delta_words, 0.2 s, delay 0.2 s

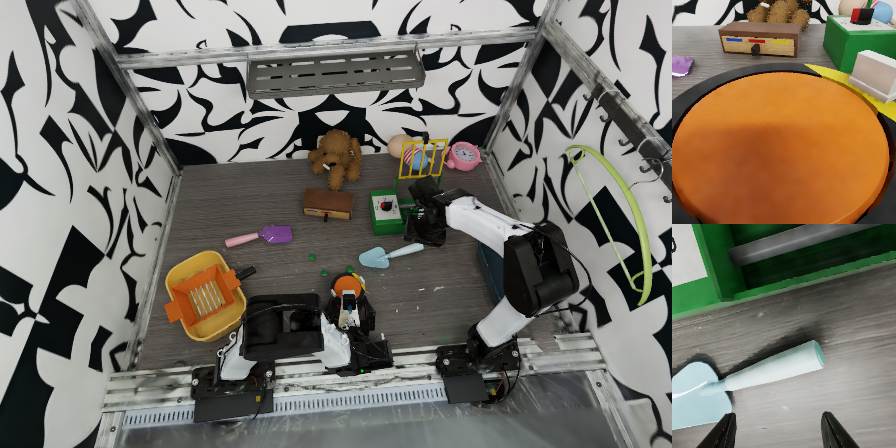R 214 848 514, -8 97 23, 98 12 -16, 49. L 15 902 351, -2 26 97, 100 0 2, 85. Camera 940, -2 83 56, 100 2 0

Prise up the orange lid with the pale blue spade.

R left 2 up 12 away 7 tipaway 6 ccw 25 tipleft 3 open 1 L right 0 open 1
